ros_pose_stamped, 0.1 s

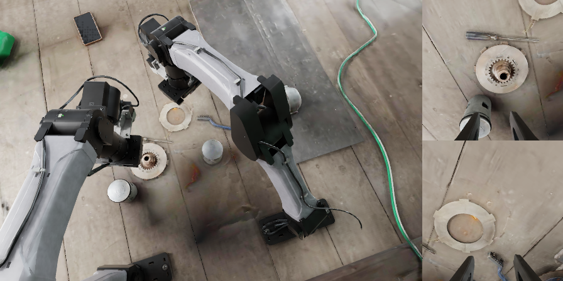R 432 -34 62, 3 0 -100, 51 -86 1, 46. L 283 141 110, 6 -2 -100, -34 -94 0, 37. Camera 88 -11 688, 29 -9 -95, -30 -95 0
right_pose: {position: {x: 0.4317, y: -0.0344, z: 0.0620}, orientation: {x: 0.964, y: 0.265, z: 0.013, w: 0.001}}
right_gripper: {position: 0.0464}
left_pose: {position: {x: 0.2827, y: 0.1405, z: 0.1100}, orientation: {x: 0.985, y: -0.170, z: 0.030, w: 0.006}}
left_gripper: {position: 0.0366}

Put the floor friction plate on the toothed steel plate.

right_pose: {position: {x: 0.4265, y: -0.0265, z: 0.0482}, orientation: {x: 0.966, y: 0.260, z: -0.010, w: 0.001}}
left_pose: {position: {x: 0.2651, y: 0.1764, z: 0.1098}, orientation: {x: 0.981, y: -0.195, z: 0.001, w: -0.001}}
left_gripper: {position: 0.0359}
